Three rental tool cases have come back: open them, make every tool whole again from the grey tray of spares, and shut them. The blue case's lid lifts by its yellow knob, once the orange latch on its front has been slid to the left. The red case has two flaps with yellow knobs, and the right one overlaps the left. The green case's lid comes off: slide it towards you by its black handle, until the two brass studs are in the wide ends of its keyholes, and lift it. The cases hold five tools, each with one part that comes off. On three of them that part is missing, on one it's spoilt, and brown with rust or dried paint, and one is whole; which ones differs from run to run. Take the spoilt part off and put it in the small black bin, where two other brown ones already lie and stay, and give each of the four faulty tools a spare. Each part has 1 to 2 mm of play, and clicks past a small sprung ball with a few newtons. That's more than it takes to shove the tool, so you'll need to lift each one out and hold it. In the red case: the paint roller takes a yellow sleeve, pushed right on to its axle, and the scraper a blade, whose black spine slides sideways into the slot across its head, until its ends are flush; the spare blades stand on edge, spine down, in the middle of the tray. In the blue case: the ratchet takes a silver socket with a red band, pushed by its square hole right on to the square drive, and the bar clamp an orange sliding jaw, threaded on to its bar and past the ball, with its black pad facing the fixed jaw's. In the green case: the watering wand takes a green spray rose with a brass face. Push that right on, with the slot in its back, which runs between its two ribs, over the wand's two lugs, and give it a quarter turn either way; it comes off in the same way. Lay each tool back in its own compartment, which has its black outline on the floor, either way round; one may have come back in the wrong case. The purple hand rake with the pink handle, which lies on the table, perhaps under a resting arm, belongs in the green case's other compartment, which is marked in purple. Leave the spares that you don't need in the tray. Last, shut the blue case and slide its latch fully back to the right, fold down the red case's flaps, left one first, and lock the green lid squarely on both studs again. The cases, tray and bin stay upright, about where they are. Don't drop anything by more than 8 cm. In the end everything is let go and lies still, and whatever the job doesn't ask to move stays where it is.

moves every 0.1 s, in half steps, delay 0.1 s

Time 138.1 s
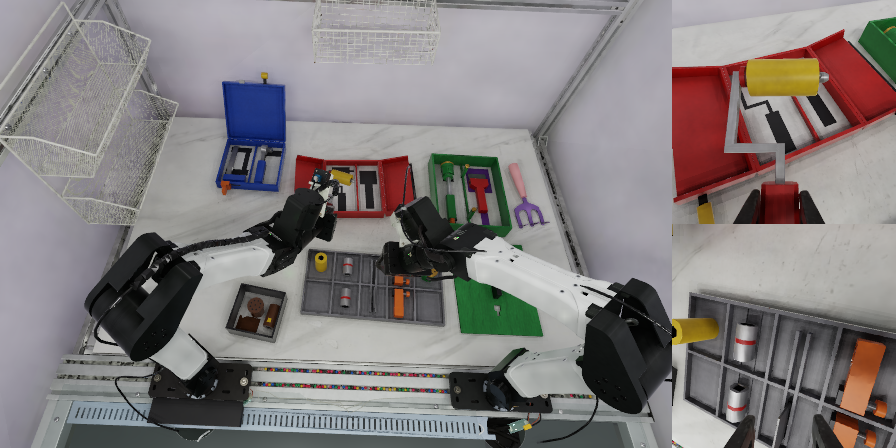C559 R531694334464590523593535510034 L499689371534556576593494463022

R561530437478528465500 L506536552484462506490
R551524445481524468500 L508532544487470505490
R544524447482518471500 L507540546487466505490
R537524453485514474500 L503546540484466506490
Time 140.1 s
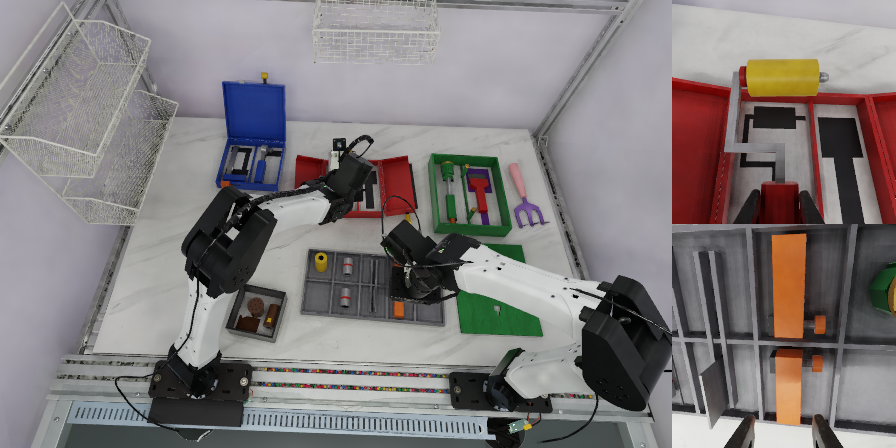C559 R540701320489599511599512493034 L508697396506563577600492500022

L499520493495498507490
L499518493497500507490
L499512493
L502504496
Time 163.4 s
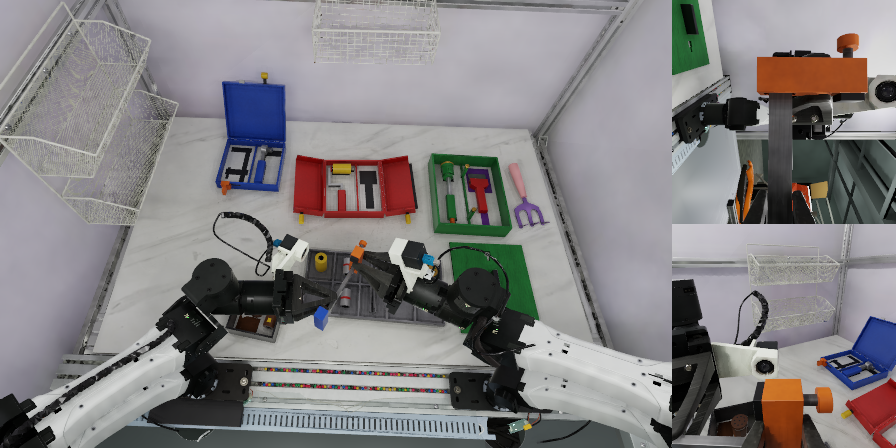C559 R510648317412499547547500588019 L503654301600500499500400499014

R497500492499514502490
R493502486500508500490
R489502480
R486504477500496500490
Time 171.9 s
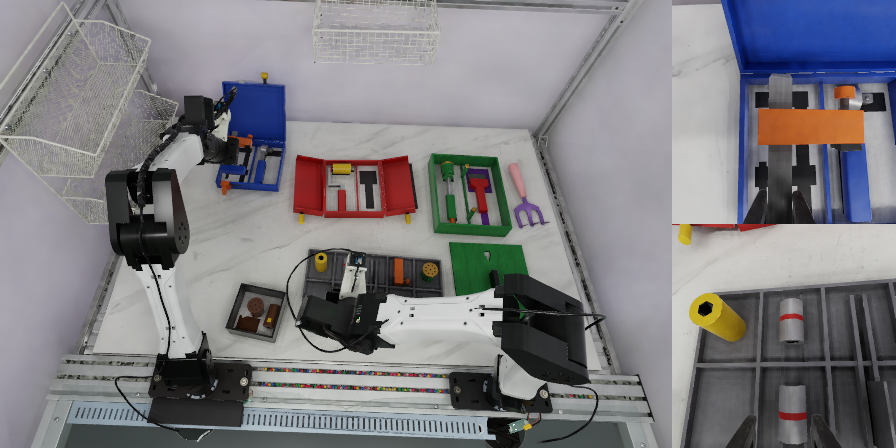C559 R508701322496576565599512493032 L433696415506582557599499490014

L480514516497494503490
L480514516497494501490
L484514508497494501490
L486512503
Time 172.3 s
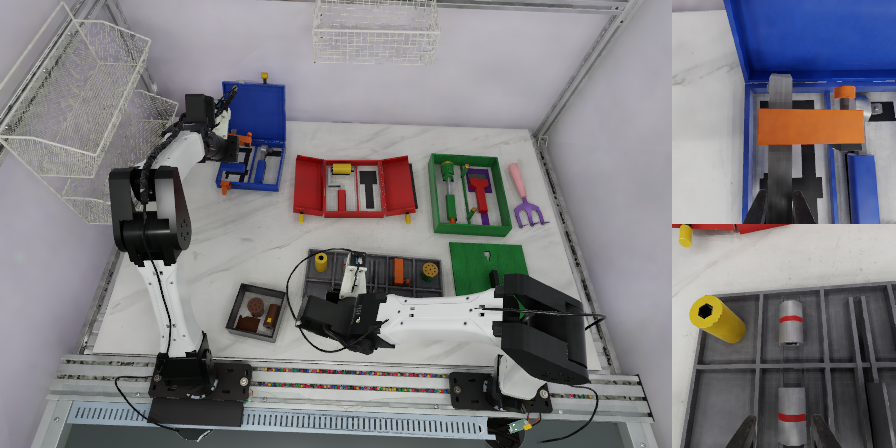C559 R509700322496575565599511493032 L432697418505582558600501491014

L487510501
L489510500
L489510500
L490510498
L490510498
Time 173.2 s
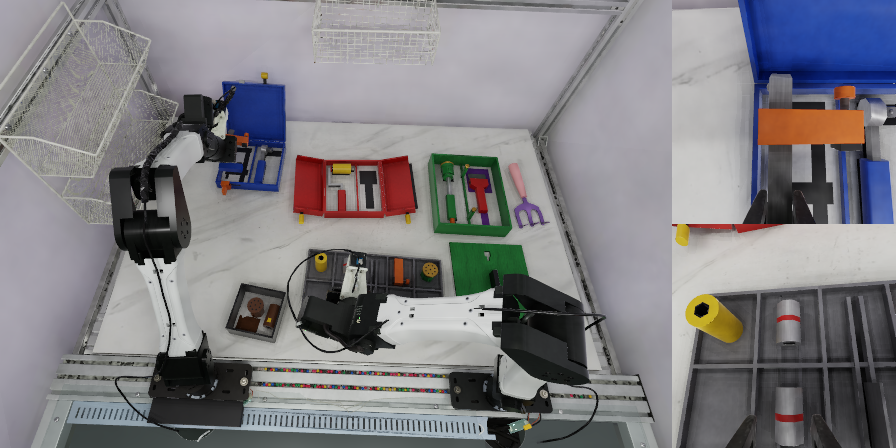C559 R509701322497576565599511493032 L430698419503582557600501492014

L502502496
hold
hold
hold
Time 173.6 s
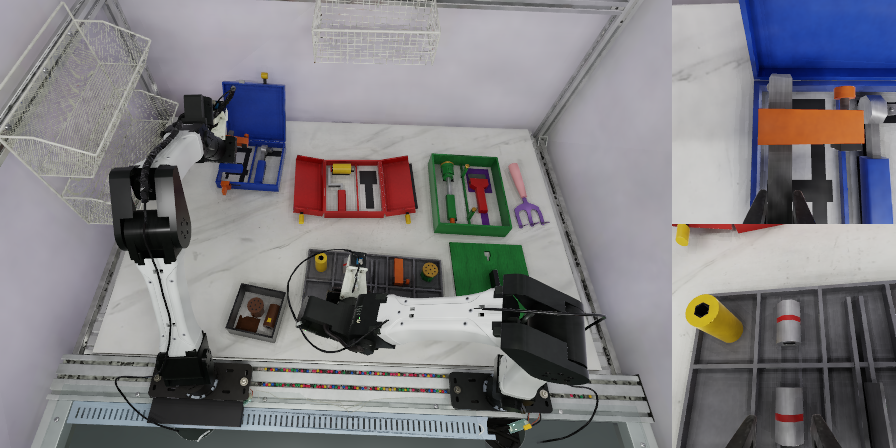C559 R509701322496576565599511493032 L430698418503582556600501493014

hold
R499512502499500497500 L503520499496500498490
R499522502499500493500 L504538500493498497490
R500530500499502491500 L504550500490498498490
R500536500498502488500 L505550498490498498490
R497530501498500490500 L503540497492500499490
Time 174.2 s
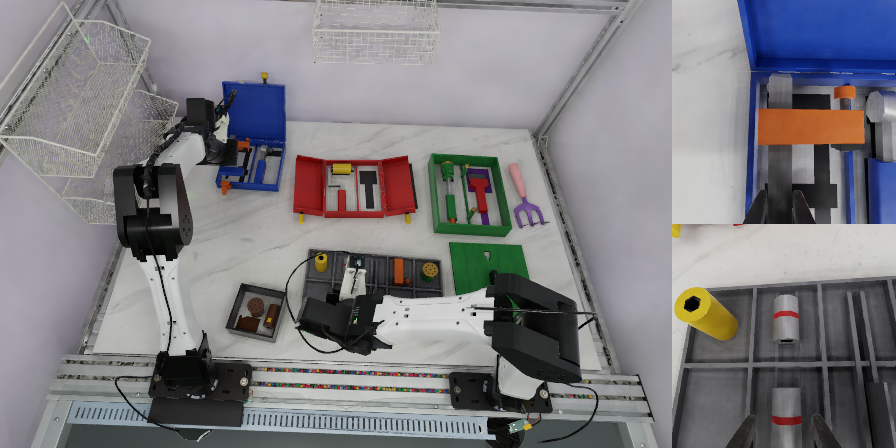C559 R509704322499576565599508493032 L430703418504584553600500494014

R495522502499500493500 L503526499
R492516503 L502518501496500498490
R490516502499500497500 L504518502
R490510502 L504514502
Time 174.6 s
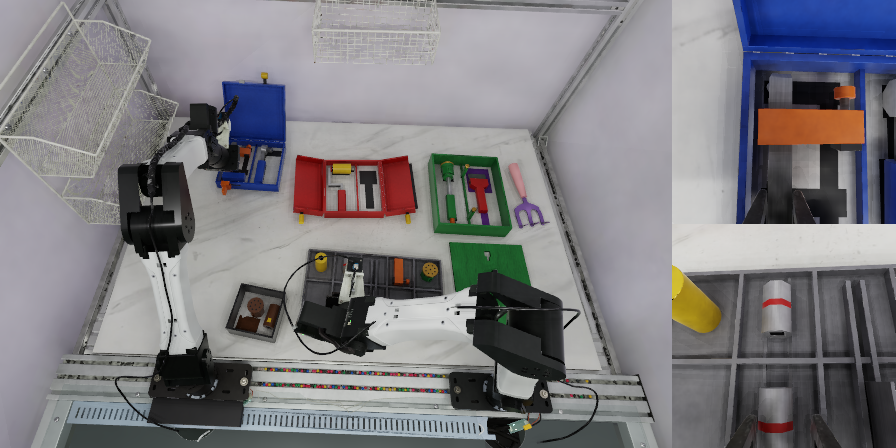C559 R510708322502577564600503492032 L430708417504586551600499494014

R490512502500500496500 L504518500497502501490
R490514502500500496500 L504518502
R488514502 L502518501497502501490
R490508502 L502514501
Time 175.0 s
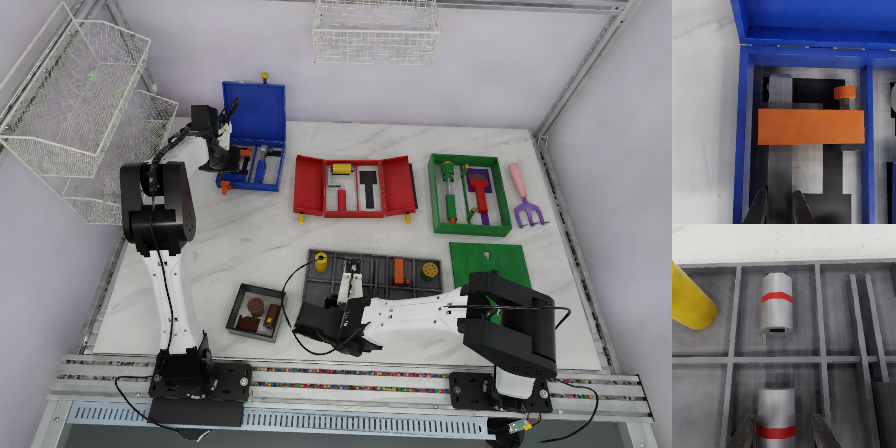C559 R510711322504577564600501492032 L430710417504587549600499495014

R490500502 L503506503
R490498502 L504502502
R490498502 L504502502
R490498502500500500467 L503504499500502500514
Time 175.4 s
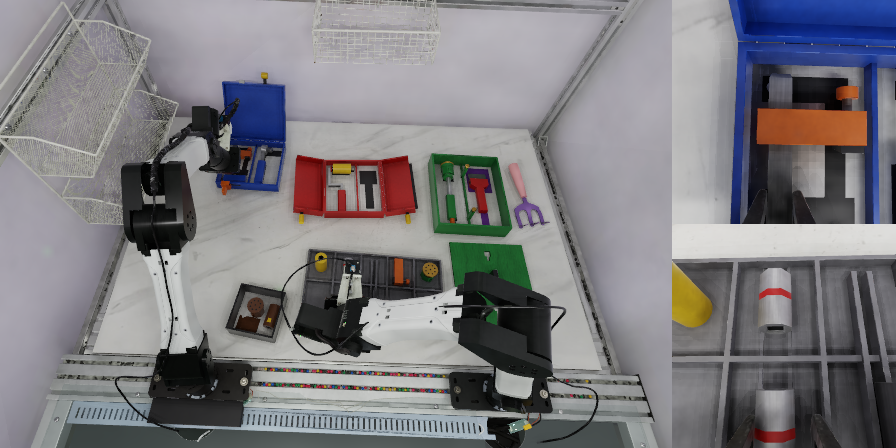C559 R510711322505577564600500492032 L430711417504587549600499495014

R492500503498500499467 L502504501500502500508
R497502501499500497479 L502504501500502500506
R503502499499500497479 L503506499
R503502497499500497479 L502508496
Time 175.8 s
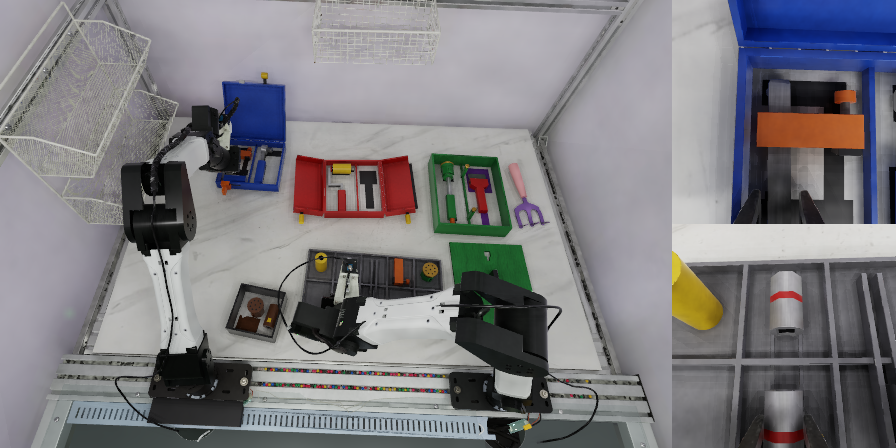C559 R508711323504577564600501492022 L430710418504587550600499495021

L500508496
L500508496
L502508496
L502508496
L502506496
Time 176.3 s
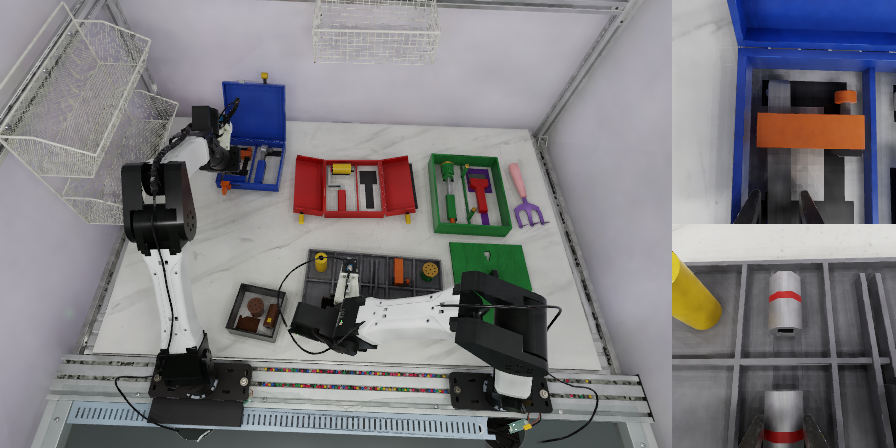C559 R509711323504577564600501492022 L430711418504587550600499494021

L500504496
hold
hold
L502502496
L502502496
hold
L500502496
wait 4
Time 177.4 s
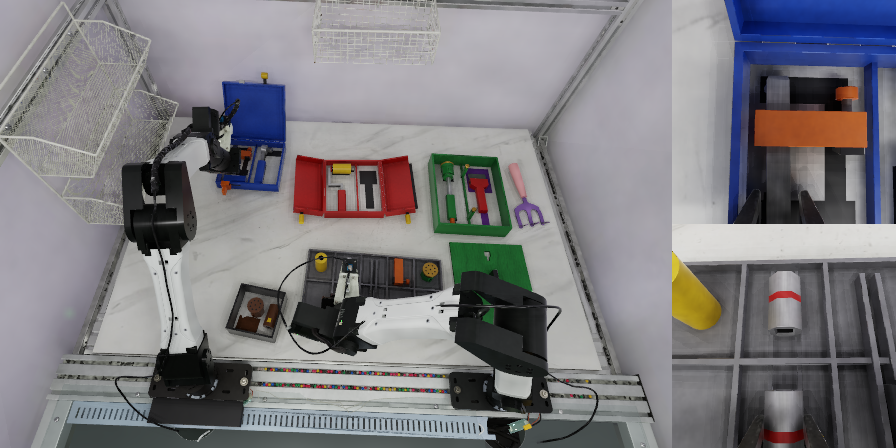C559 R509711323505577564600501492022 L430712418504587549600498494021

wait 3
L499480502504498502500
L499462502506498500500
L499432502513498501500
L497400501519500501500
L509396499514498502511
L518406499510496502511
L542448487493494501507
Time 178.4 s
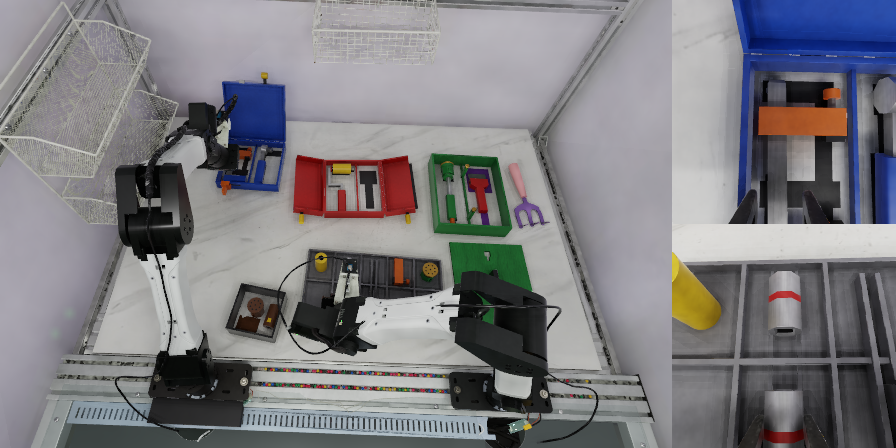C559 R509711323505577564600501492022 L431704416504585552600499494028

L563482479480492502500
L573494476476492501500
L546500482482492501500
L532514490485494500500
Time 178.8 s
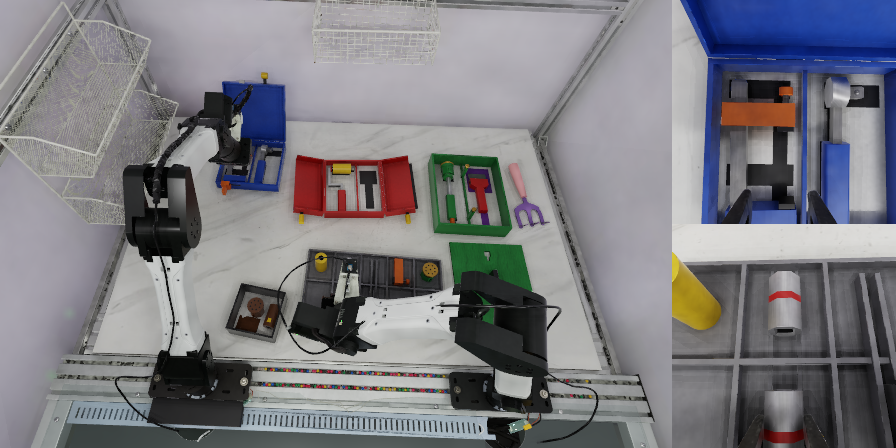C559 R509711323505577564600501492022 L439700415503588548600500494032

L525516497488496502500
L524508510493496501500
L527500513497498501500
L531496513
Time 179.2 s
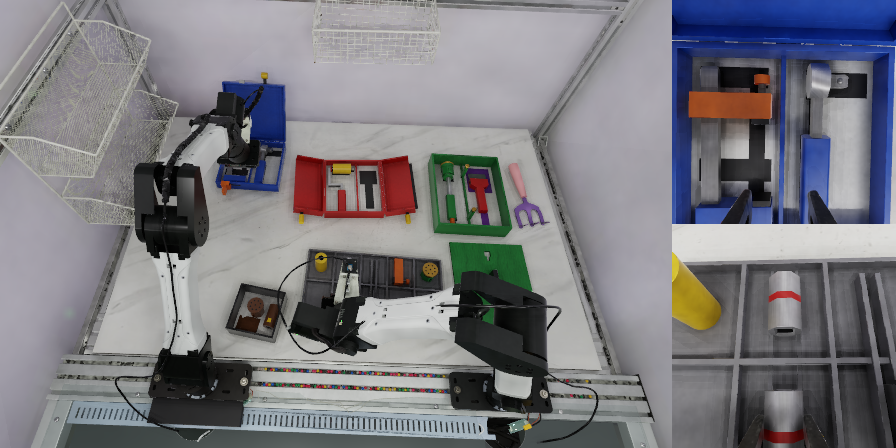C559 R509711323505577564600501492022 L445702414503591542600500494032

L526496511498500499500
L520498510
L515498511
L518500510498498499500
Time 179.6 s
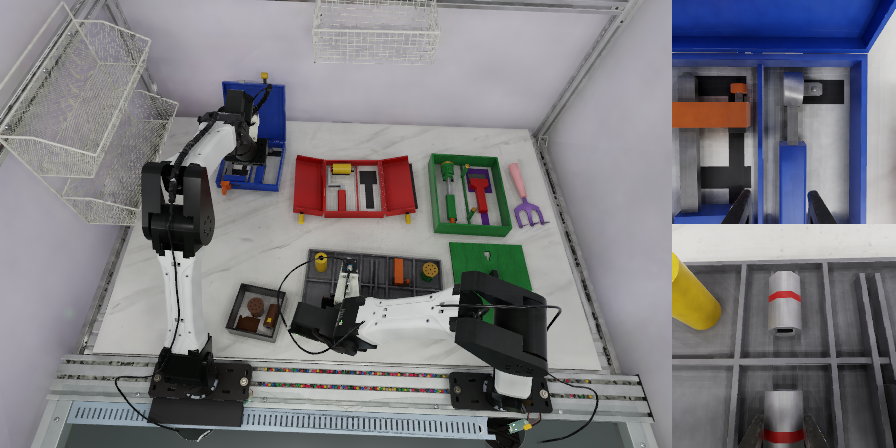C559 R509711323505577564600501492022 L449701415504591542600500492032

L520500510
L514500508
L508498506
L502498505
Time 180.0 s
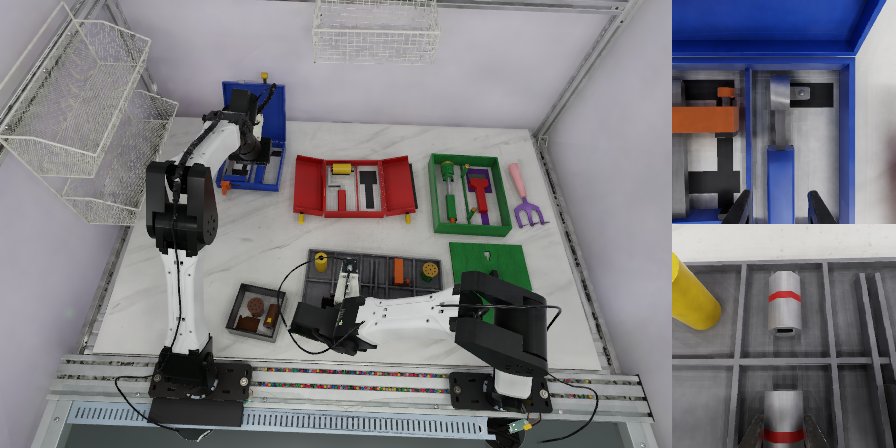C559 R509711323505577564600501492022 L451702415504591541600499492032

L501498507
L501496507
L501496507
L502498505
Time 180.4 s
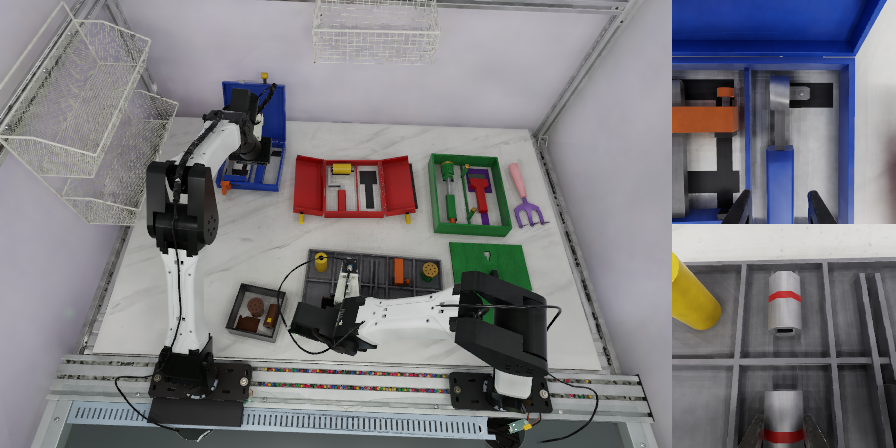C559 R509711323505577564600501492022 L451702415504591541600499492032

hold
hold
hold
hold
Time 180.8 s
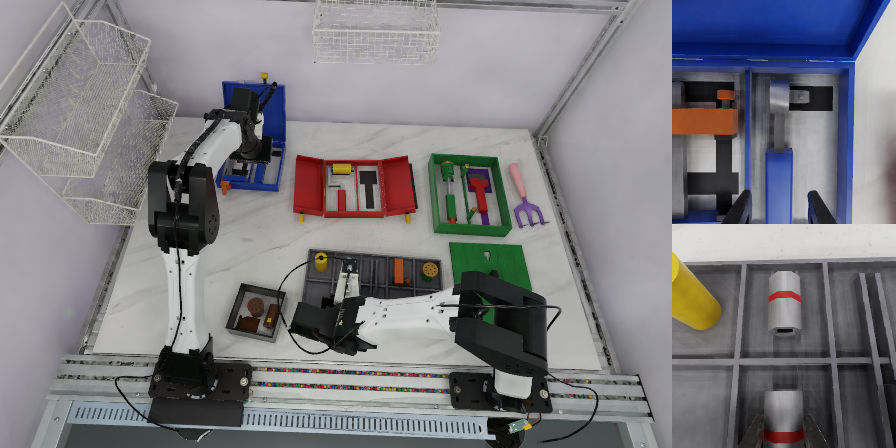C559 R509711323505577564600501492022 L452702416504591541600499493032

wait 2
L499516502497500501500
L497530501
L497540501494500500500
L498540499494500500500
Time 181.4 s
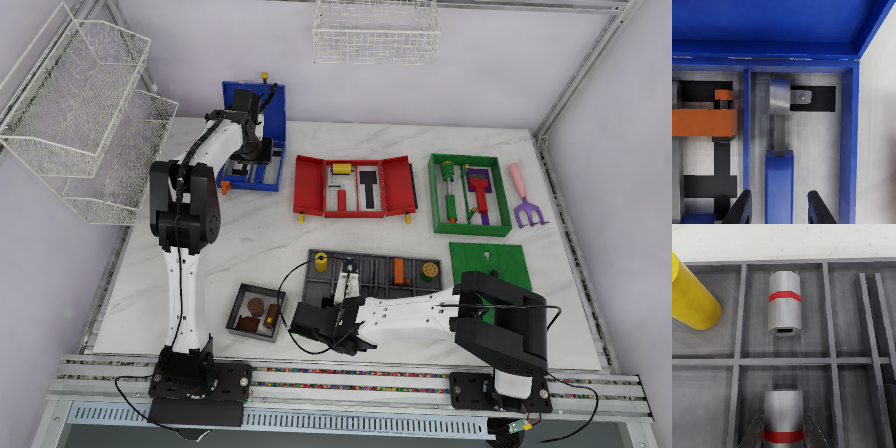C559 R509711323505577564600501492022 L452704416503592540600500493032

L497534501494500500500
L499524502
L498514504
L498510504500500500500
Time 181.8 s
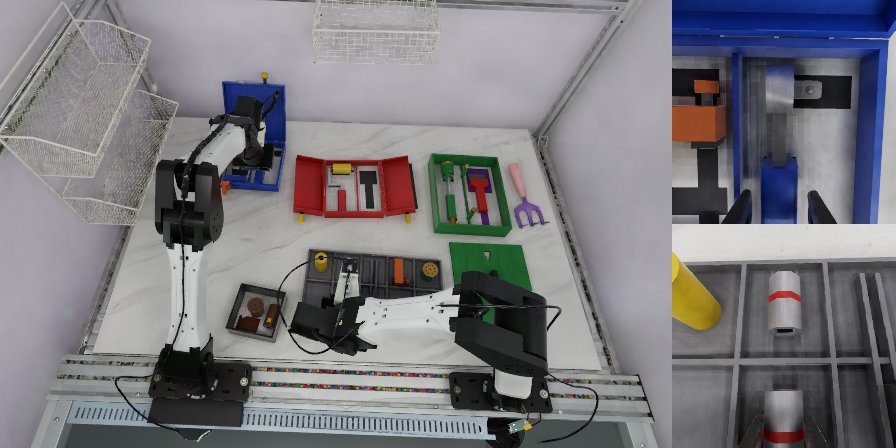C559 R509711323505577564600501492022 L452710416503593536600500493032

L498514504
L499520502498500499500
L498516504
L498510504
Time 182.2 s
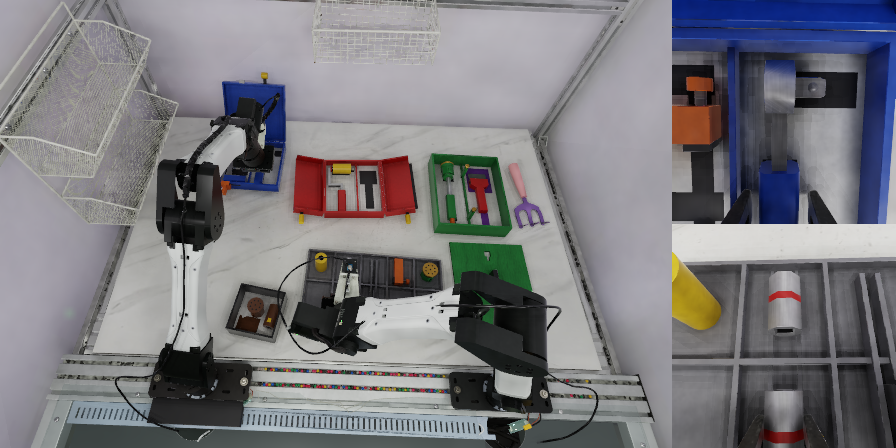C559 R509711323505577564600501492022 L452712415502594535600500493032

L498502504
L498502504
L498502504
L498502504500500500468
L498502504500500500468
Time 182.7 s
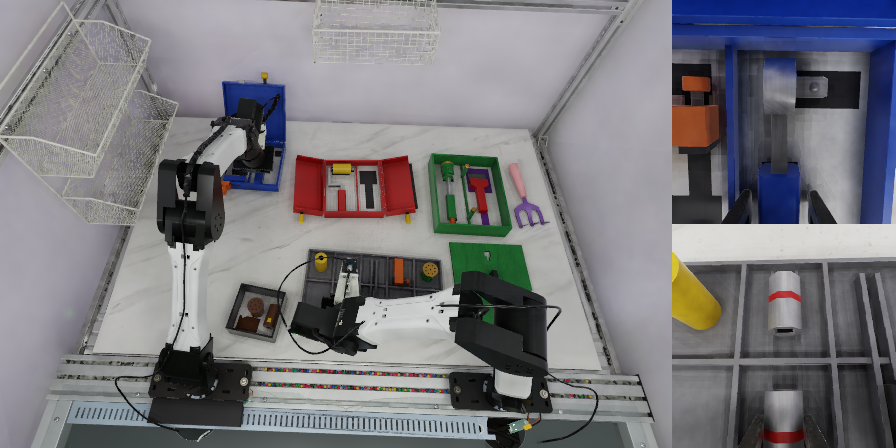C559 R509711323505577564600501492022 L451712416502594535600500493027

L499504502500500500480
L500502500501500498480
L500502500501500498480
hold
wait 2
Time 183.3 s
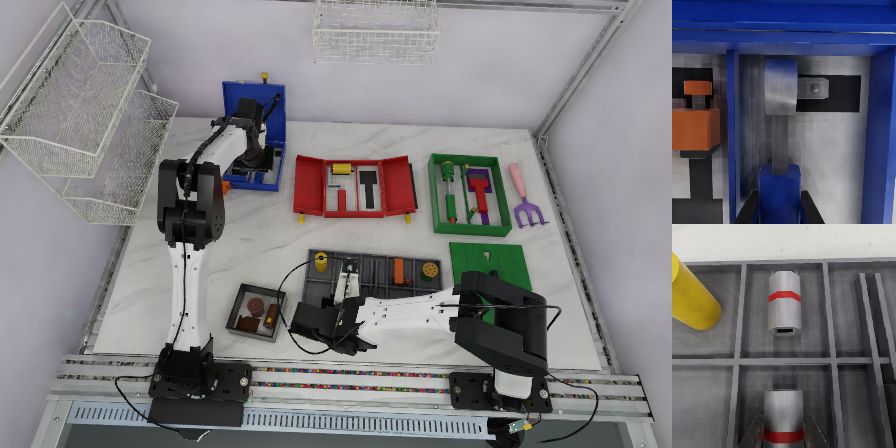C559 R509711323505577564600501492022 L451712416502593535600500493021

L501504498
L502504496
L502504496
L501504498
L499504497
L499504497
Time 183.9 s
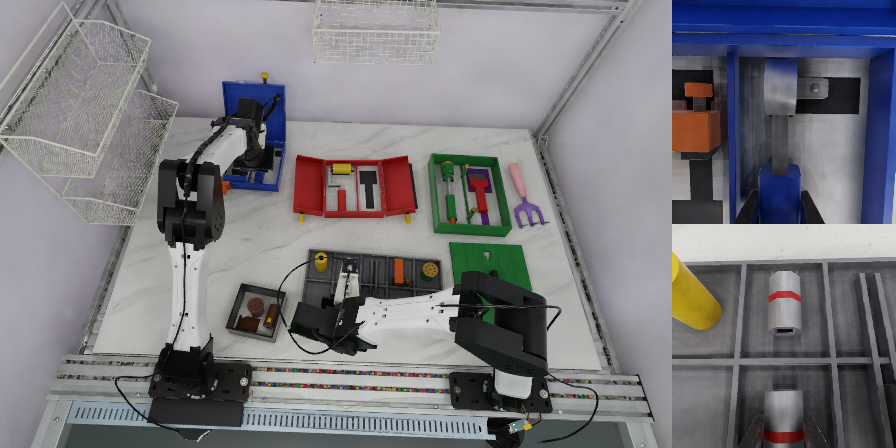C559 R509711323505577564600501492022 L451712416502593536600500493021

L502504496
L502504496
L502504496
L499504497
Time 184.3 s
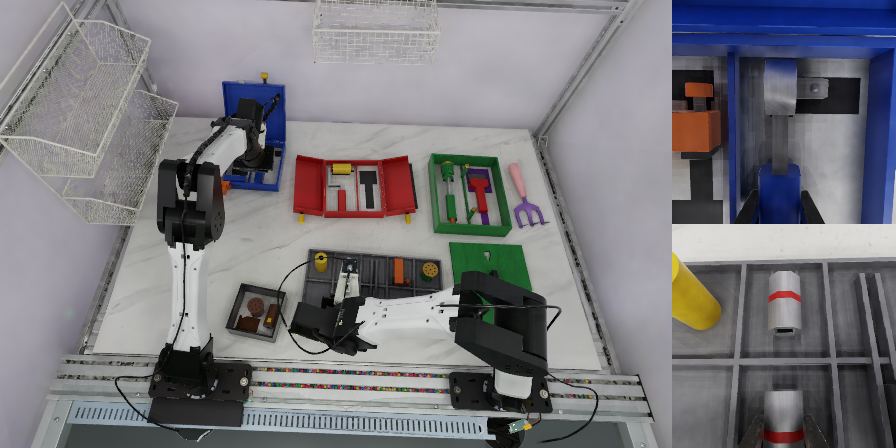C559 R509711323505577564600501492022 L451712416502593536600500493021

R500486500500500504490 L500490500
R500472500502500510490 L501476503503500499490
R500446500504500517490 L501448503509500499490
R497420501507500525490 L501422503513500499490
R482406506505492535490 L501396503519500497490
R468404510505482541490 L500370506523500497490
R465416516499470543490 L516356509533508494490
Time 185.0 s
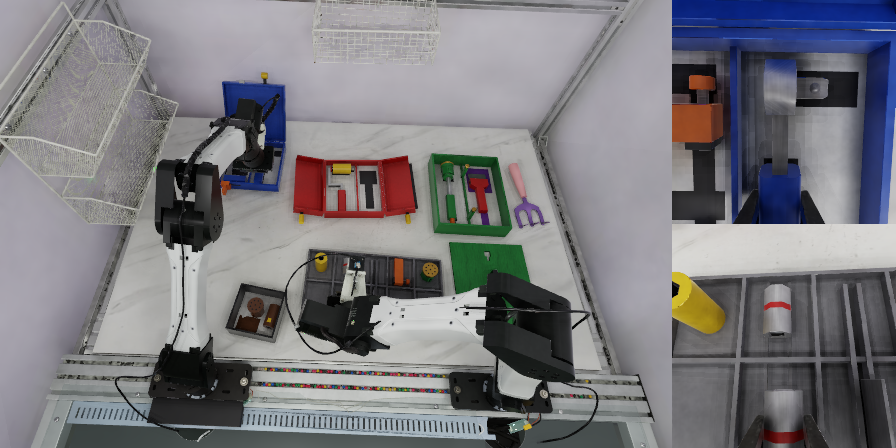C559 R511704322499577564600507494022 L451710415503593537600500493021

R464426520496460542490 L532354507541514491490
R467430521496458542490 L548378483539522490490
R464430518498456542490 L561396469540528488490
R463430515499458543490 L570406462540532488490
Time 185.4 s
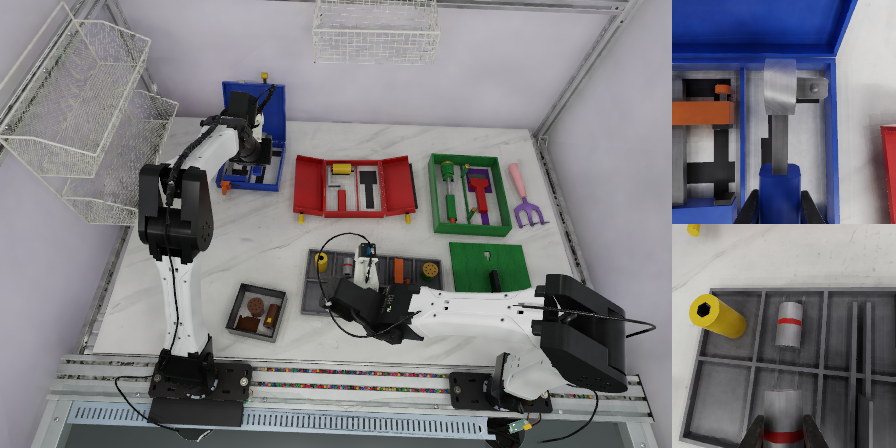C559 R512699324481580557598520505022 L454698412508588547599497489021

R465428516502460542490 L573408461540532488490
R465424516504462543490 L567404463540532488490
R467422517504462543490 L565402462539530490490
R467426512505468539490 L552408474536524491490
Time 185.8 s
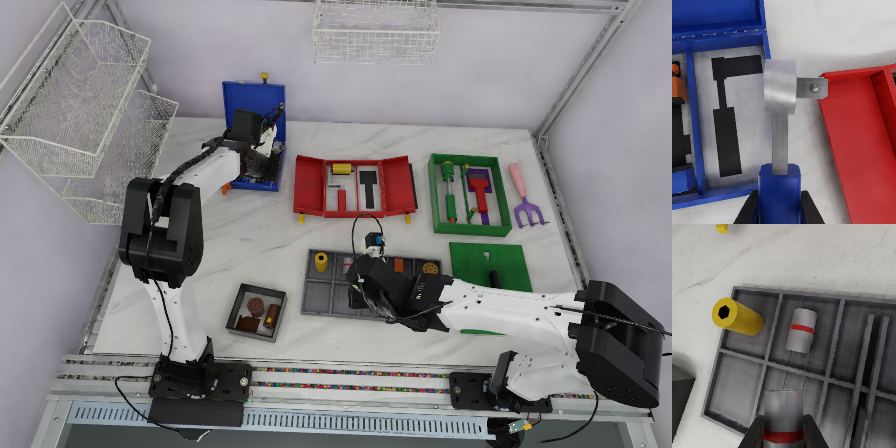C559 R513696326463580548593533517022 L463695401519583553597493475021

R470424514507468540490 L553414470536524491490
R474422515507466540490 L557420463534526490490
R481416520508466542490 L560424449534528490490
R475418518512472540490 L552422468532522491490
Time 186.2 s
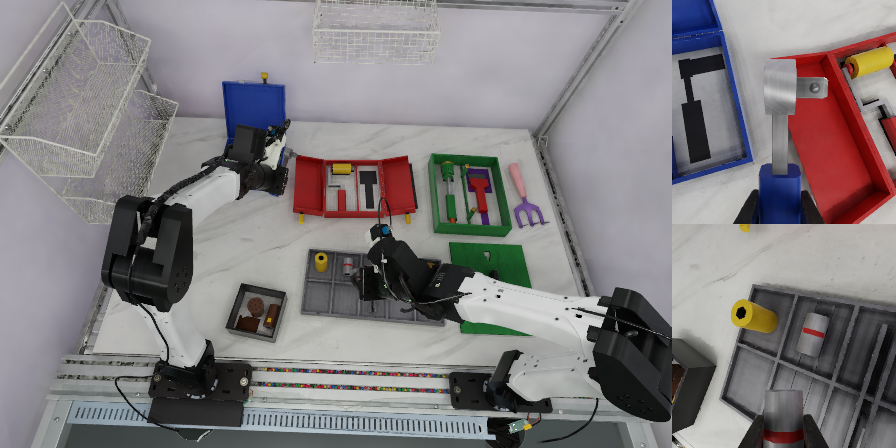C559 R515693328450578539587544524022 L470692391528578557593493464022

R474416515512468540490 L554420468534522490490
R479416515511466541490 L555422467535522489490
R486410522511464546490 L560430449536526487490
R482414518516470539490 L549430466531522489490
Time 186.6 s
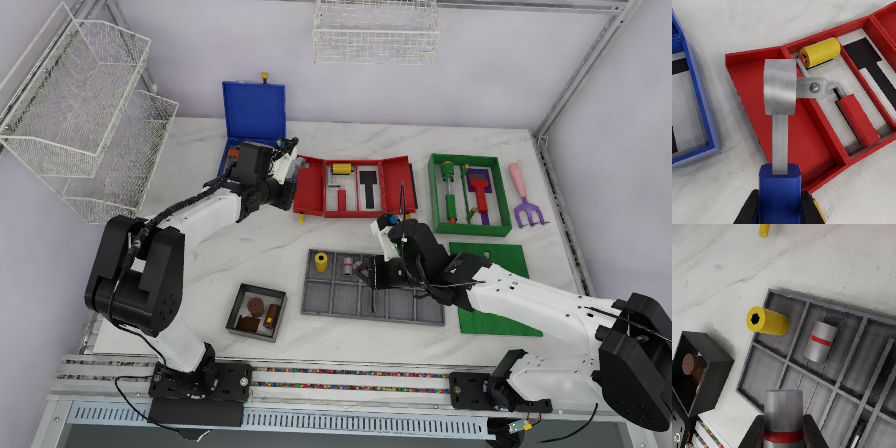C559 R517689330439573530579555528022 L477690382536572559589493455022

R480412516516468539490 L550430469533522488490
R483410519516468539490 L553430466535522489490
R494406530515470543490 L559438447536524487490
R492406540518474540490 L568438441536528487490
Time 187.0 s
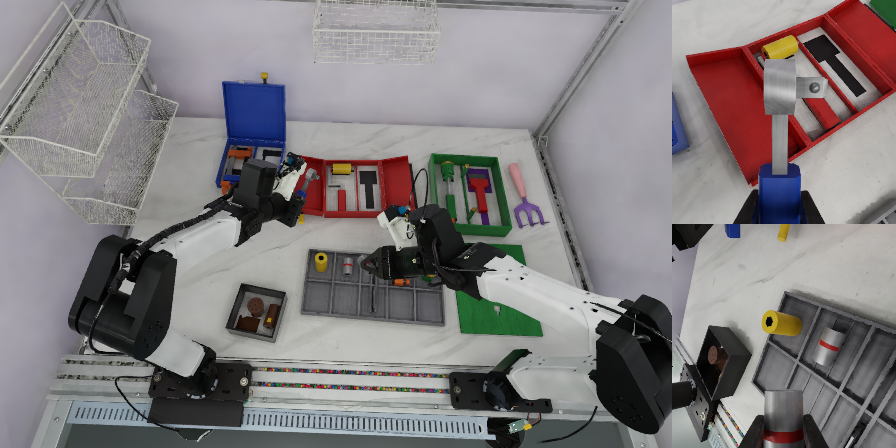C559 R519686333428566522569565531022 L483689373544567560584494446022

R485412541518476536490 L568434446537526483490
R482418542519478532490 L566432450537526483490
R484426534520482526490 L552434468533520483490
R481432531521484522490 L541440474529518488490
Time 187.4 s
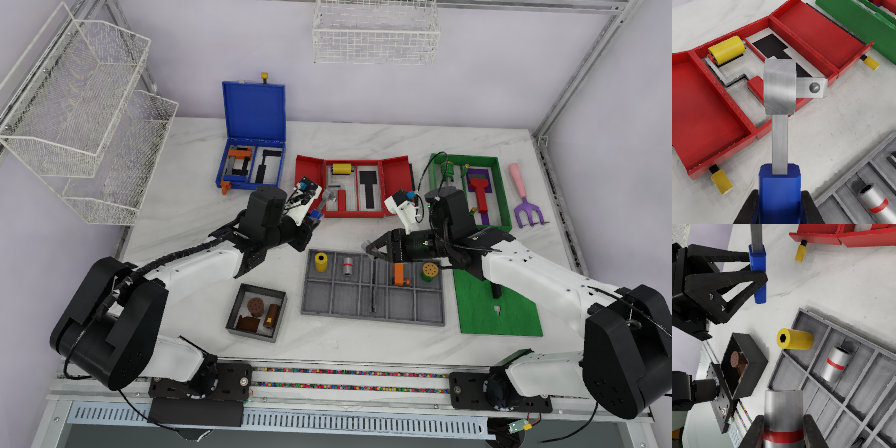C559 R521681338421559518561572533022 L491689362553561559577495436022

R476436527521486517490 L535446478524514488490
R475440529522490516490 L532454474521514491490
R479444530522492516490 L532458474518512492490
R482444527520492515490 L526456485518510492490
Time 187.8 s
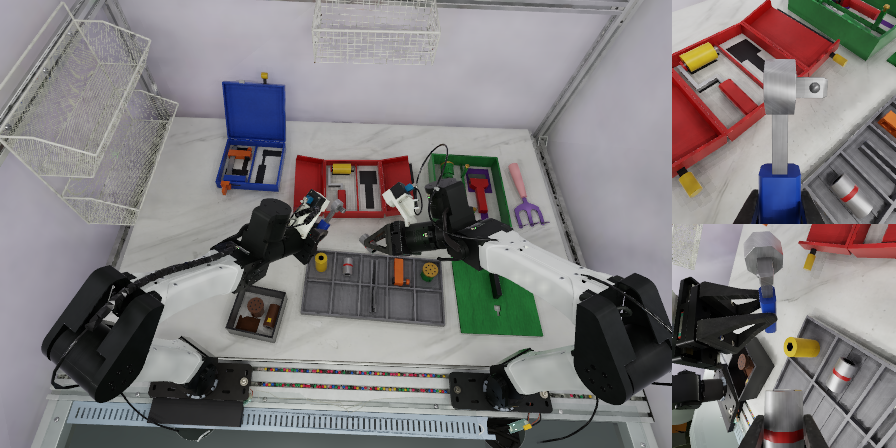C559 R519680341418556515557575534022 L496689354560557557570496429022

R482442527522492516490 L521456491518508492490
R482440527522492514490 L517454496518506492490
R481442525522494514490 L517454496518506492490
R481444525522494514490 L519454497518506492490
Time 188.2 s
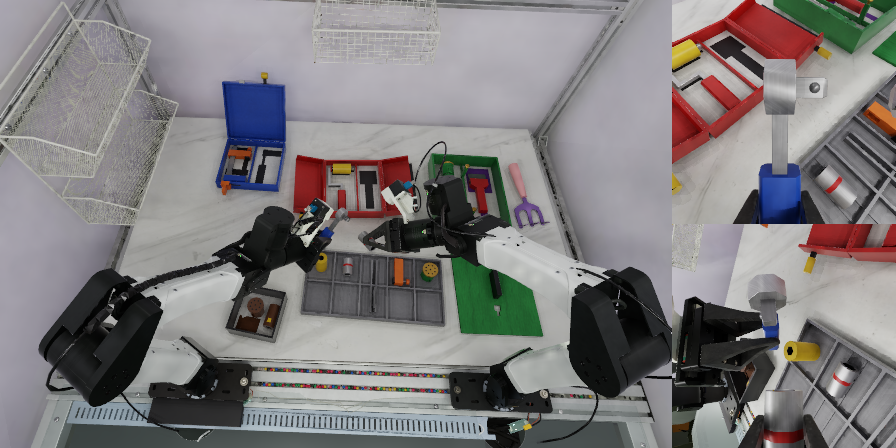C559 R519680343418555514556575534022 L498690351562556554568496426022

R483446521522494514490 L518454499518504492490
R484444522522494514490 L514454502516504492490
R484442522522494514490 L514452504516502492490
R484440522524494514490 L512450507516502492490
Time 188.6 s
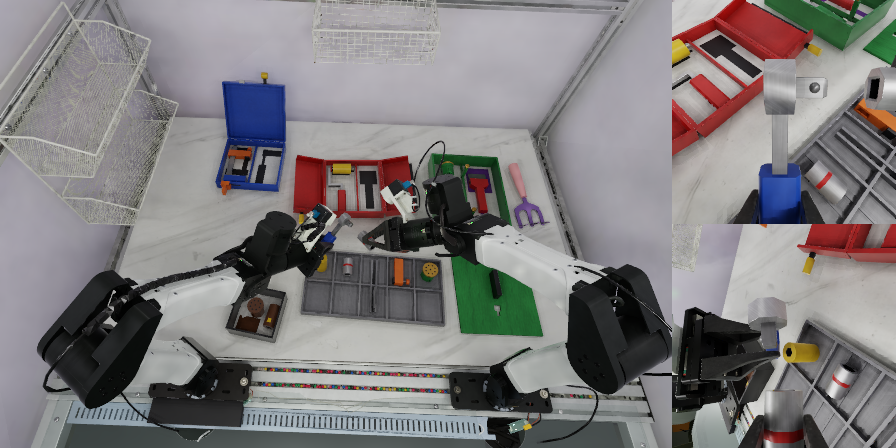C559 R519680343418555514556575534022 L499691348563556553566497425022

R485442520522494514490 L511450509516502492490
R485444520522494514490 L511452511516500494490
R486448518521494513490 L510452513516500494490
R490458513518496510490 L508452512516500494490
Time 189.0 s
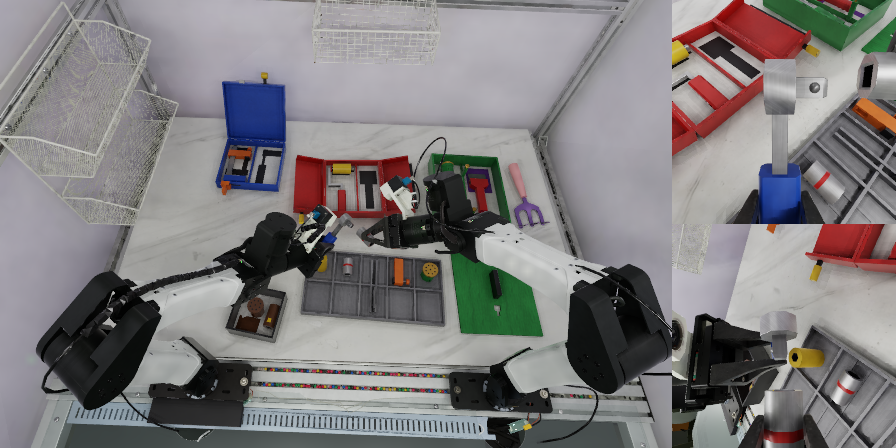C559 R518677345416553515554576537022 L499691348564556553566497425022

R493472506513498505490 L508452512516500494490
R497484501507498503490 L508456512514502493490
R500488500 L509468510510502496490
R501496498 L508480508506502496490
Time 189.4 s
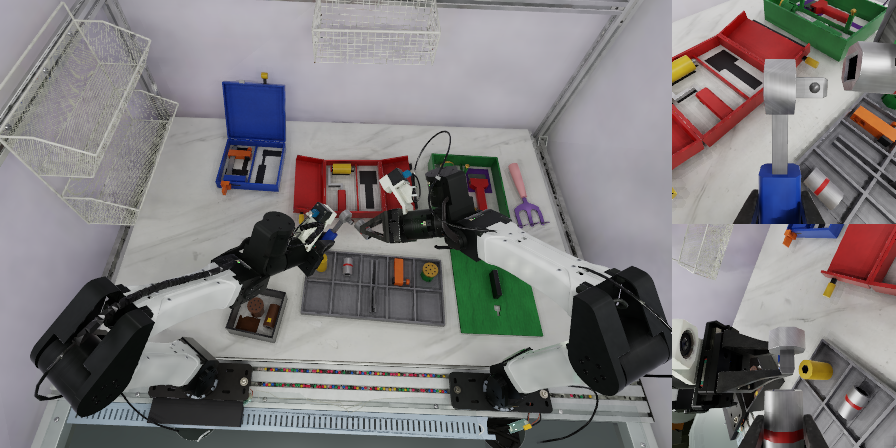C559 R517673346414549516551575542022 L500687348565552556566499424022

L506486507
L506488507
L503492503
L502496501
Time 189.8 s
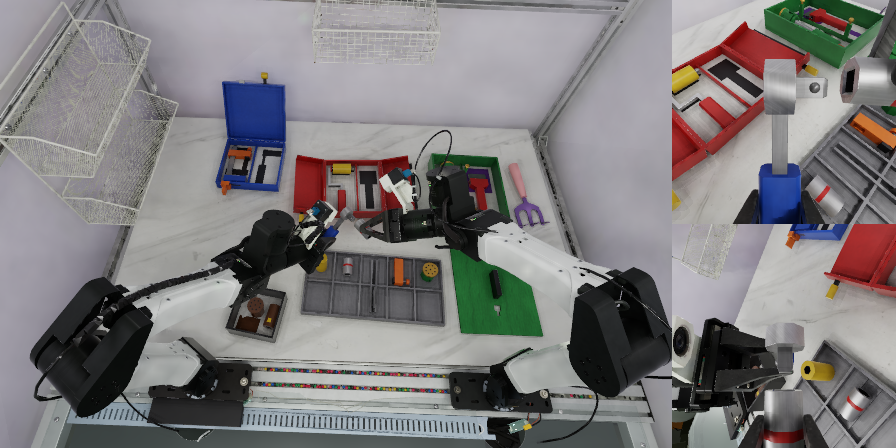C559 R517673346414548517550575543022 L500685349566550557565500424022

hold
hold
hold
hold
hold
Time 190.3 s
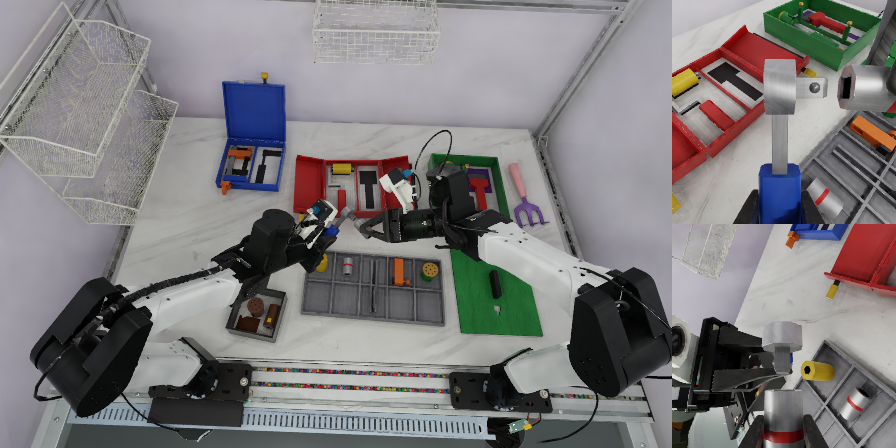C559 R517673346414548517550575543022 L501685349566549557565500424022

hold
L503504497
L507504494499502502490
L508504492
L511504489499504502490
L511504489
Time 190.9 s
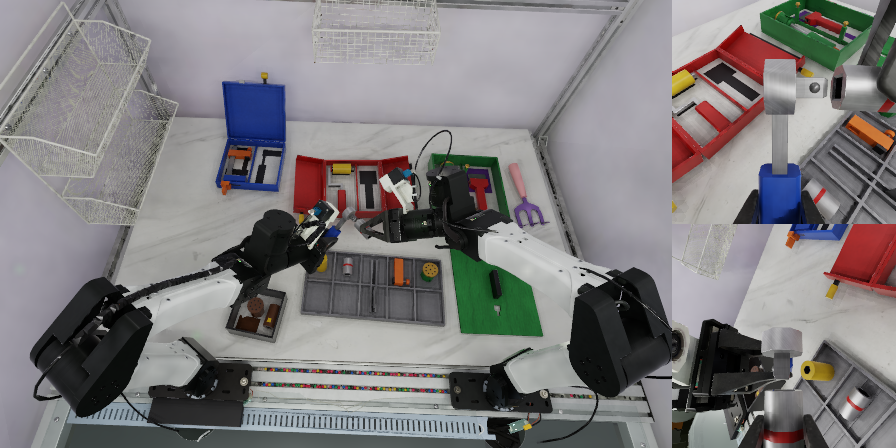C559 R517673346414548517550575543022 L502685349567549556564500423022

L508504490499502502490
L505504493
L501504498
L501504498
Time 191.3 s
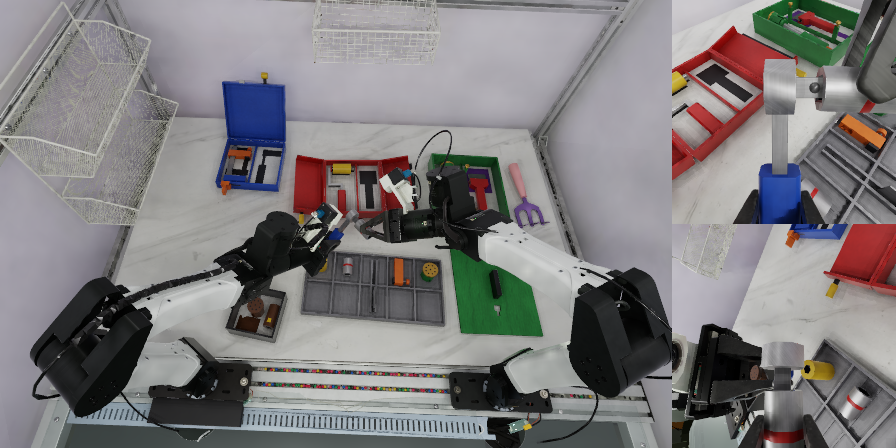C559 R517673346414549516550575543022 L503685347568549554562500422022

hold
hold
hold
hold
hold
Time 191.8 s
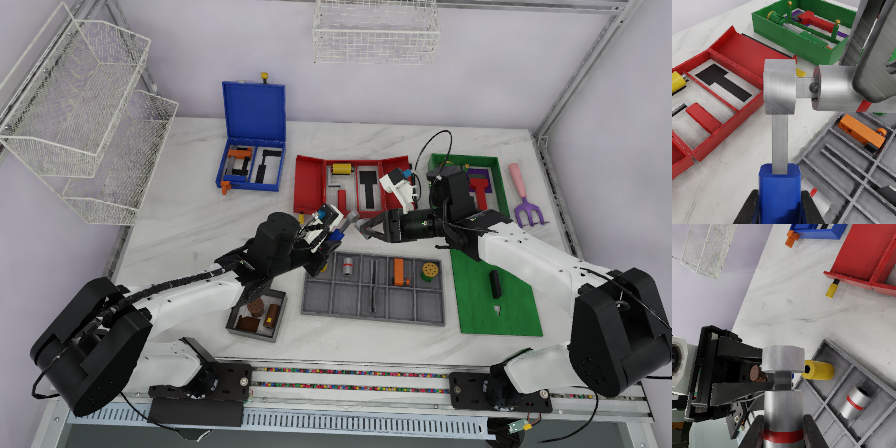C559 R517673346414549516551575543022 L503685347568550554562501422022

hold
R497502503496500498490
R494502504493496497490
R489498511494496498490
R484498517496494500490
R482498516499492502490 L498504499
R482496518504490502490 L502504496
